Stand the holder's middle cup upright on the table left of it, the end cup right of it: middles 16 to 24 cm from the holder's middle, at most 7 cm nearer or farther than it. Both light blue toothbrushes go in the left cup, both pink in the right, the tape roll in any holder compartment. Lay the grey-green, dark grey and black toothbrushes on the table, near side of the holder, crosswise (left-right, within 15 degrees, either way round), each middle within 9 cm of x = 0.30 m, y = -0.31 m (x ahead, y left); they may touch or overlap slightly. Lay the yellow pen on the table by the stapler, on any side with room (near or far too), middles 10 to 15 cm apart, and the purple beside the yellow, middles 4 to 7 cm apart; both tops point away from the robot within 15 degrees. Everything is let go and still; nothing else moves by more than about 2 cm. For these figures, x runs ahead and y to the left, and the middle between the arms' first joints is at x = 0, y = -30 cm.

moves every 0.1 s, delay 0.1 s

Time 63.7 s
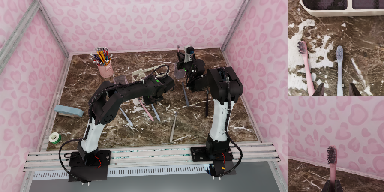C558 R550674436461492592592501539006 L507706372486592536593500536032

R498500493505498502495 L501505504502498502500
R498500494505498502495 L501505505502498502500
R498500494505498502495 L502505505503499502500
R498502494504498502495 L502505505503499502500
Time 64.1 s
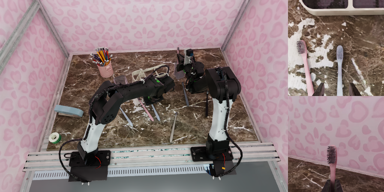C558 R550676435461491592592501539006 L507706372486592536593500536032

R498501494504498502495 L502505505503499502500
R498497494504498501495 L501505505502498502500
R499495494504498501495 L501505505502498502500
R499494494504498501495 L501504505502498502500
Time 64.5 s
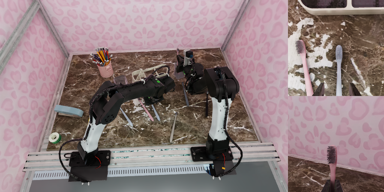C558 R550678435461491592592501539006 L507707372486592536593500536032

R499494494504498501495 L500503505502499502500
R498494495504498501495 L500503505502499502500
R498494495504498501495 L500503505502499502500
R498494495504498501495 L500503505502499502500
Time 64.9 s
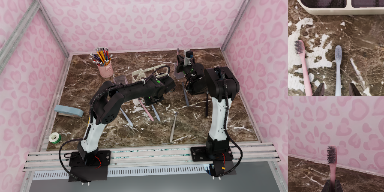C558 R550678435461490591592501540006 L507707372486592536593500536032

R498494495504499501495 L500503505502499502500
R498495495503499501495 L500503505502499502500
R498495495503499501495 L499503504502499502500
R499495495503499501495 L499502502
R499495495503499501495
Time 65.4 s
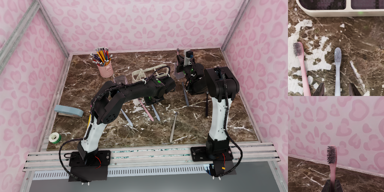C558 R550678435461490591592501540006 L507708373485591537593501537032

R499495495503498501495
R499495496503499501495
R499494498503499501495
R498496498
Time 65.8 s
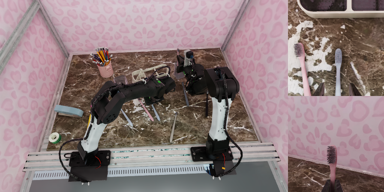C558 R550677434460489591592501540006 L507707374484591538593501537032

R499497498
R499498498
R499498499
R499499499
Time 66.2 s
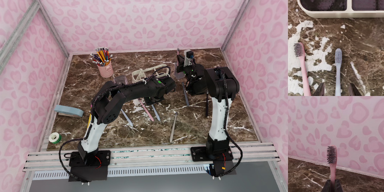C558 R550677434460488591592500540006 L507708373484591538593501537032

R499499499
hold
R499499499
R499499499
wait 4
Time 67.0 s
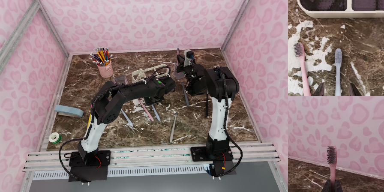C558 R550676434460487591591500540006 L507708374484591538593501537032

hold
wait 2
R500500500500500500514 L500502502500501500500
R500500500500500500514 L501505503500503500500
R500500500500500500511 L500506503
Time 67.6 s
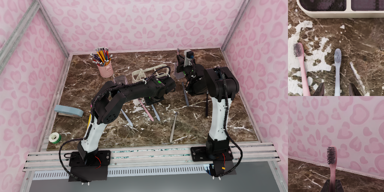C558 R550676434460486591591500541018 L508708374484591539593500537032

L500508502
L498511500
L496514498498502502500
L495515497498502502500
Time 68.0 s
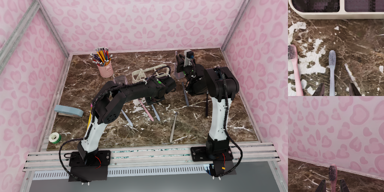C558 R550676434460486591591500541018 L509709375486591540593498536032

L494516496498502502500
L494516496498502502500
L495516497498502502500
L496516497498502502500
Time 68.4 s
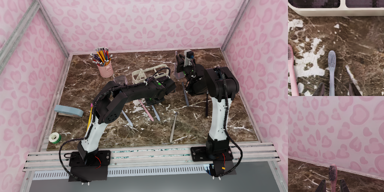C558 R550676434460486591591500541018 L509711375486591540593498536032

L495516497498502502500
L494516496498502502500
L494516496498502502500
L494517496498502502500
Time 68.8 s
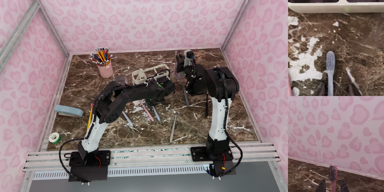C558 R550676434460486591591500541018 L509714375486590540593498536032

L500500500500500500500
hold
hold
hold
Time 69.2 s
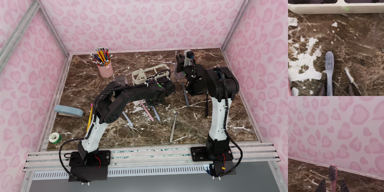C558 R550676434460486591591500541018 L509714375486590541594498535032

L500501500500500500468
L500500500500500500468
L500500500499500500488
L500500500500500500495
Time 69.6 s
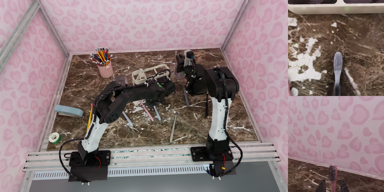C558 R550676434460486591591500541018 L509714375486590542594498535006

L499500500500500500495
L498501499499500500495
hold
hold
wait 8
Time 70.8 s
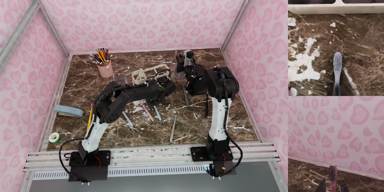C558 R550676434460486591591500541018 L510714375487590541594498535006

hold
hold
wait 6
L499483500502502500495
L498467500505503500495
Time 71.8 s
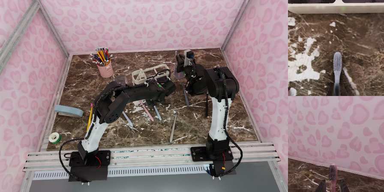C558 R550676434460486591591501541018 L510714375487590542594497535006

L499452501511507499495
L501440505518511498495
L503435508524514497495
L506435512527515497495
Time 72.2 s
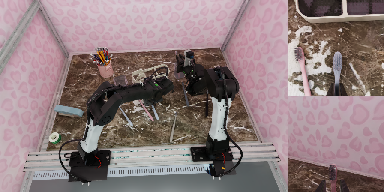C558 R550676434460486591591501541018 L505703374489587549596496529006

L509436514529516496495
L509435516530516496495
L507433518530516496495
L506431520531516495495
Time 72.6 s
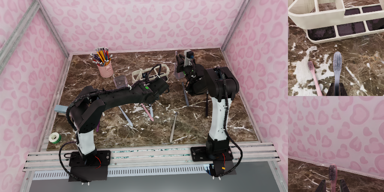C558 R550676434460487591591501541018 L503691375498577564599491514006

L504430522531516494495
L502430523531516494495
L497430528532515494495
L495430529532515493495
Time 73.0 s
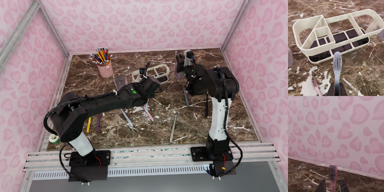C558 R550676434460487591591501541018 L499677379512558581599489493006

L494433529531517493495
L494434529531518492495
L492436530532519492495
L491438530533520491495
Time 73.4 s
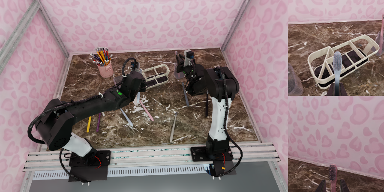C558 R550676434460487591591501541018 L491668388523540588597490479006

L500445520527517492495
L500444519528517492495
L498443519530519492495
L497450515526515493495
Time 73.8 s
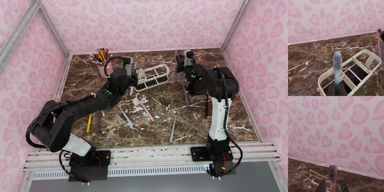C558 R550676434460487591591501541018 L484662395536524590593491465006

L492453517526515493495
L494456518527517494495
L497463514523515495495
L490468515519511497495
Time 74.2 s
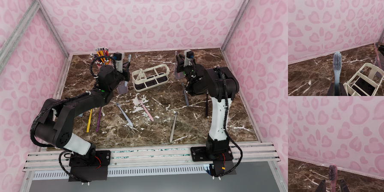C558 R550676434460487591591501541018 L477658402543511590590493458006

L490470514516510497495
L492472513514508497495
L495486509512505498495
L504493503512506498495
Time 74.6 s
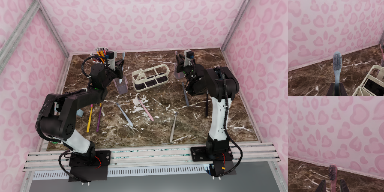C558 R550676434460487591591501541018 L470659406547507588588494453006

L506504499513505498495
L503516497511503498495
L503515496511503498495
L503500498513502498495
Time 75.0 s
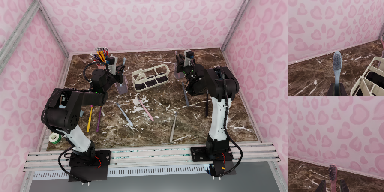C558 R550676434460487591591501541018 L470671406549508587587493451006

L503489500515502497495
L503486500515502497495
L503488500514502498495
L503490500512502498495
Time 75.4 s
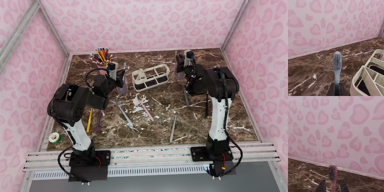C558 R550676434460487591591501541018 L469677405550506587587494451006

L504487500512502498495
L504486500512502498495
L504486500511501498495
L504487501510501498495
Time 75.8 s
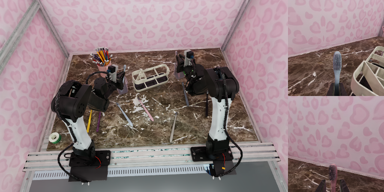C558 R550676434460487591591501541018 L469681404550504586587494450006

L504488501510501499495
L504487501510501499495
L504485501509501499495
L504486501508501499495
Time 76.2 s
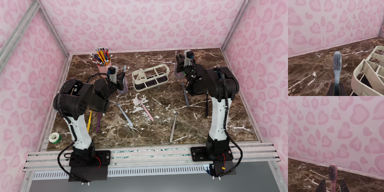C558 R550676434460487591591501541018 L469682404550502587587495450006

L504486502508501499495
L504486502508501499495
L504486502507501499495
L504486502507501499495
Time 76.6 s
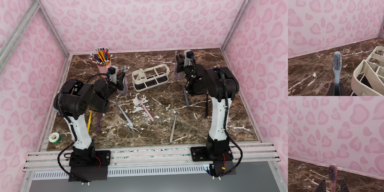C558 R550676434460487591591501541018 L469681404550502587587495450006

L504487502507501499495
L504487501507501499495
L504487502507501499495
L504487502507501499495
L504486502507501499495
L504487501507501499495
L504487502507501499495
L504487502507501499495
L504487502507501499495
L504487502507501499495
L504487502507501499495
L504487502506501499495
L504488501505501500495
